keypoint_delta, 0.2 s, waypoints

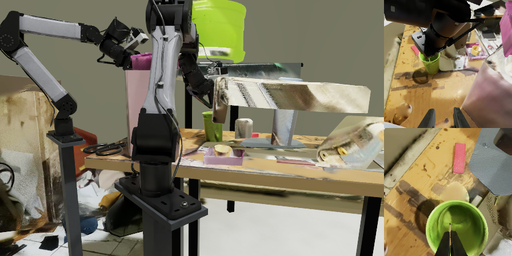R 66 111 951, 50 83 24, 39 3 -92, 3. L -164 -8 981, 82 45 -34, -38 -1 -93, 21. Camera 238, 0 20 98, 100 -1 0

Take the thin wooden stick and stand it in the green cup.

R501503499504495514517494479 L501499501498498495502498504
